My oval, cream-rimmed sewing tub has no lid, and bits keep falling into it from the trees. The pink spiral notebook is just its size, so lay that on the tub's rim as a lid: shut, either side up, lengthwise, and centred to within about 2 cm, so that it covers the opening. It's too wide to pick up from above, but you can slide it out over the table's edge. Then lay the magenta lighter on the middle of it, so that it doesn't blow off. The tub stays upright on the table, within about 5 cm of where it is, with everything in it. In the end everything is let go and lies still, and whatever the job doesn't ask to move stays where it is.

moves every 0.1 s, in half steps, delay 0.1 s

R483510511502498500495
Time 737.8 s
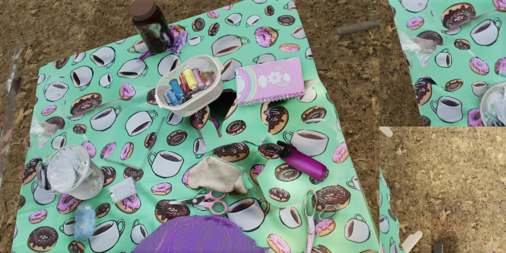C555 R571606308508587549598502481093 L353607348509589545598500481093

R463520522504496500495
R430534540508494500487
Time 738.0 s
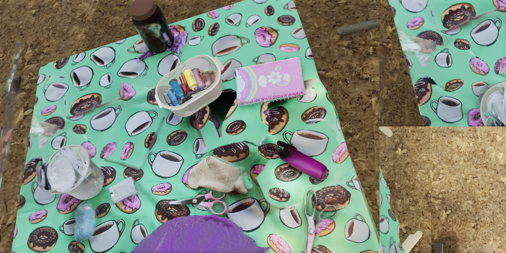C555 R570608309507587548598502481090 L353607348509589545598500481093

R411536553514494497490
R393540567518496497483
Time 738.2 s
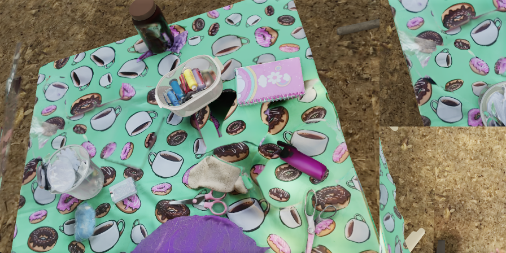C555 R563612311504588547599502486081 L353607348509589545598500481093

R390544582522500497488
R386546590526504499482
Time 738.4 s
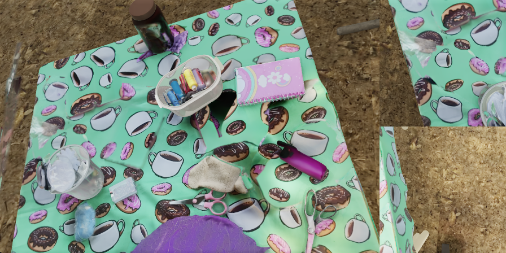C555 R553618315502587549600502492070 L353607348509589545598500481093

R387548596526506499487
R387550602526506499481
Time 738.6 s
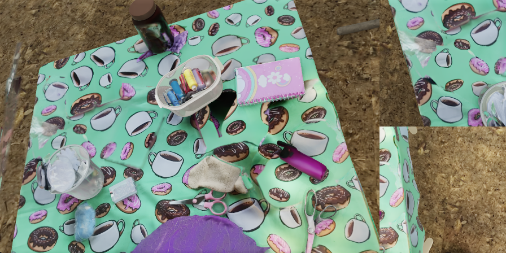C555 R542623320501586552600501496059 L353607348509589545598500481093

R383552604528504501488
R383550602528502501482
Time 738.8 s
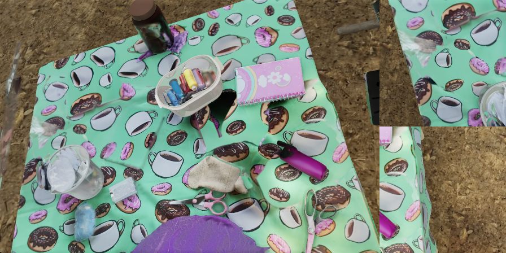C555 R532629327501584554600500498046 L353607348509589545598500481093

R379548600528502503488
R375546602528500503482
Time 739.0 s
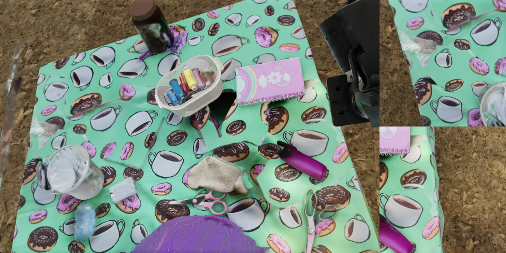C555 R521635333500582557600500500035 L353607348509589545598500481093

R373548600528500503488
R373546602530498503483
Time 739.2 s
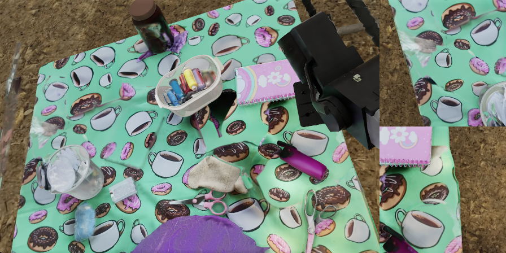C555 R511643339499581559600499503023 L353607348509589545598500481093

R369536607532498504489
R371538607534498506491
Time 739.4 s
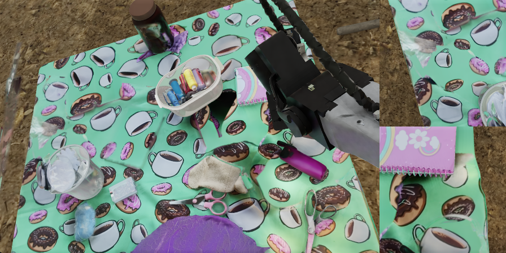C555 R501650346499579562600498505012 L353607348509589545598500481093

R371542607532498506500
R385554598532500506494
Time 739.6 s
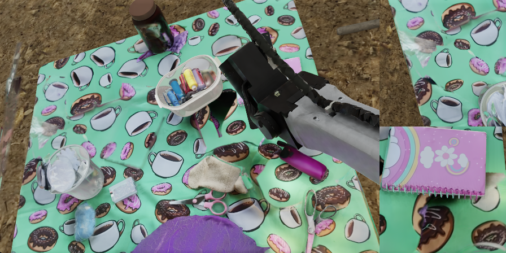C555 R491656353497575566600497508004 L353607348509589545598500481093

R395562593532502506500
R418556582530504506500
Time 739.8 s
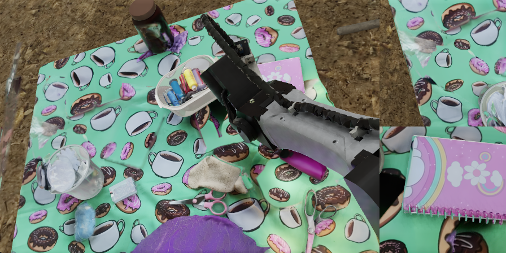C555 R482664359496572569600497509000 L353607348509589545598500481093

R432546577526504507500
R448532573522504507500
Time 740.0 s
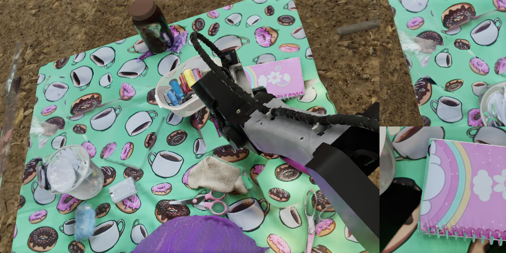C555 R476672364496569572600497509000 L353607348509589545598500481093

R456524572520504507500
R465518562516504505500
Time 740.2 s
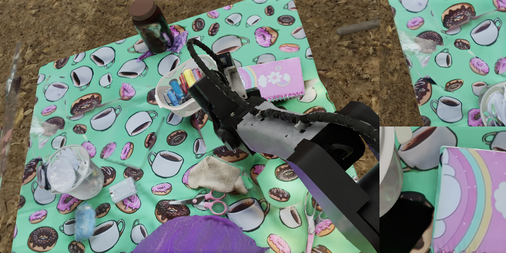C555 R473676369495567574600498508000 L353607348509589545598500481093

R475520553512502503500
R486510537508502502500
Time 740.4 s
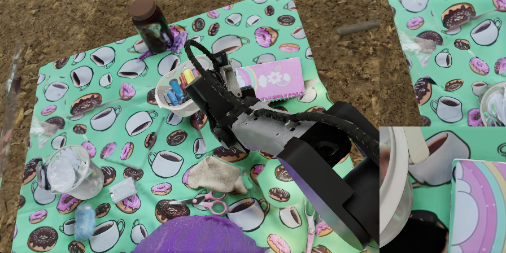C555 R470679373494565576600499508000 L353607348509589545598500481093

R493500524506502500500
R495492514506502500500
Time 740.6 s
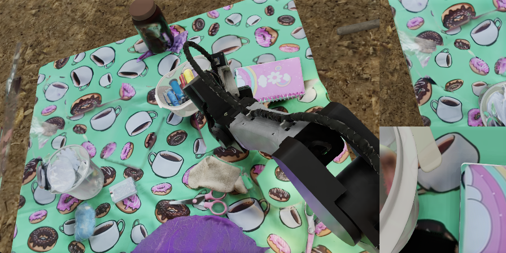C555 R468681375494564576600500508000 L353607348509589545598500481093

R497490514506502500500
R499494512
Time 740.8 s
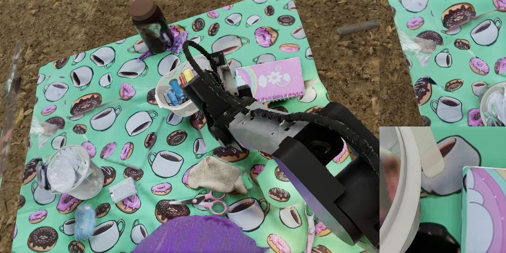C555 R468680375494564577600500508000 L353607348509589545598500481093

R499494512
R498496510
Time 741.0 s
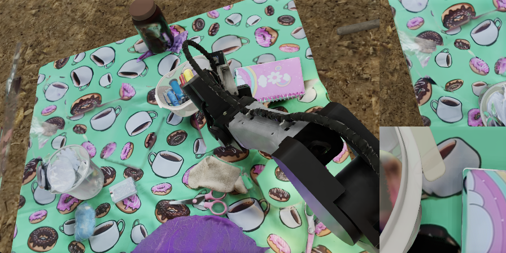C555 R468680376494563577600500508000 L353607348509589545598500481093

R500500506
hold
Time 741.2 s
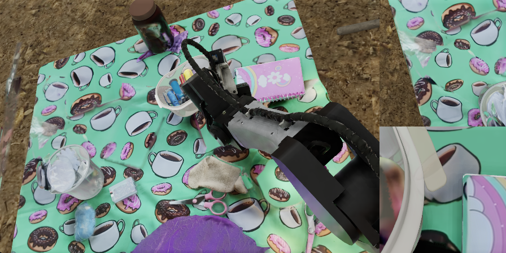C555 R468679377494562578600500507000 L353607348509589545598500481093

hold
hold
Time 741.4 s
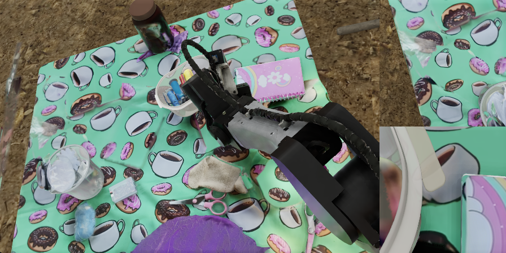C555 R468680377495562578600499507000 L353607348509589545598500481093

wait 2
R498508502
R496518506
R496526506
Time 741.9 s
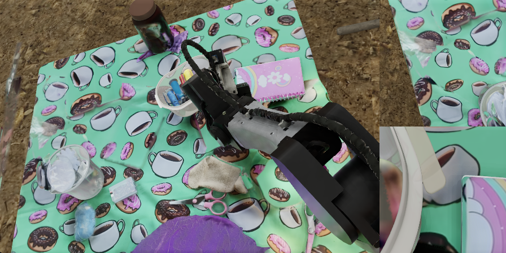C555 R468680377495562578600499507000 L353607348509589545598500481093

R498530502
R504518500
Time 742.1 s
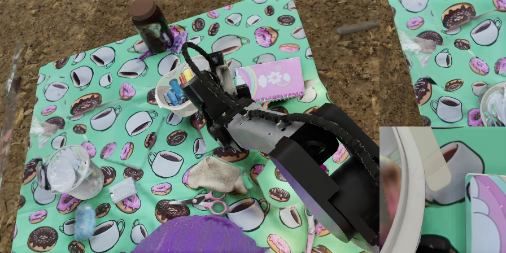C555 R467682378495562579600499507000 L353607348509589545598500481093

R512514497
R526508497
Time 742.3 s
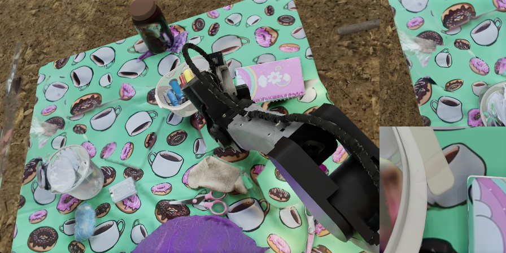C555 R467682378494561579600500507000 L353607348509589545598500481093

R540502496
R556496495492502498500
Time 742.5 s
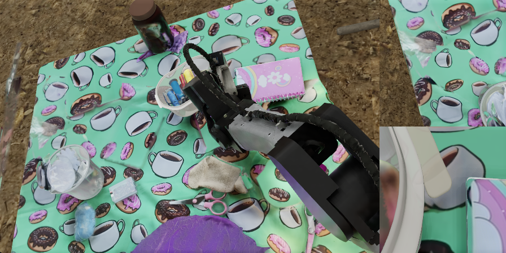C555 R468682379494560580600500507000 L353607348509589545598500481093

R572490490490502497500
R584492490488502497500
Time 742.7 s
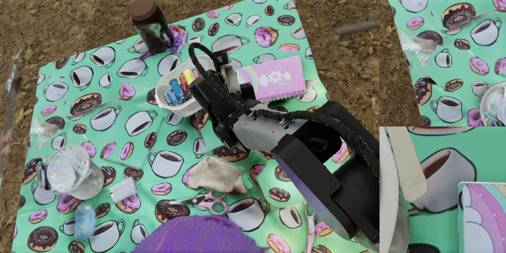C555 R470682379494559580600501507000 L353607348509589545598500481093

R590494492488502497500
R584496494490502497500
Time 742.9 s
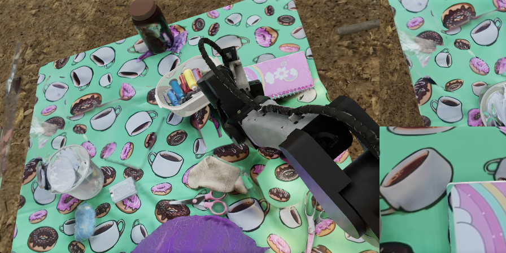C555 R476681379495561579600500506000 L353607348509589545598500481093

R576494494490502498500
R562494491492500500500
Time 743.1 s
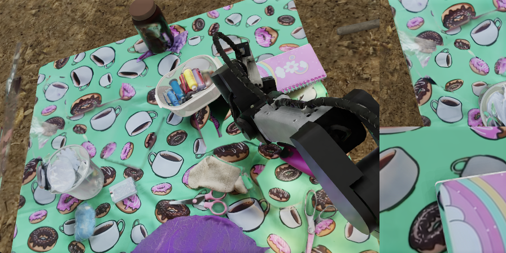C555 R482682380497562579600499504000 L353607348509589545598500481093

R551494487492498500500
R541494486492498500500
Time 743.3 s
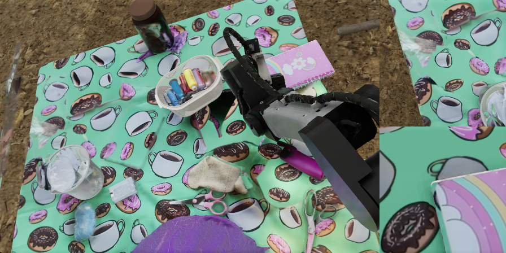C555 R486681381498562578600500503000 L353607348509589545598500481093

R533494486492498500500
R525494485494498500500
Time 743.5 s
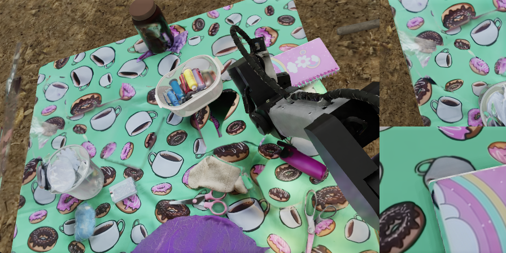C555 R489681381498563578600500503000 L353607348509589545598500481093

R519494483494498498500
R515494483494498498500
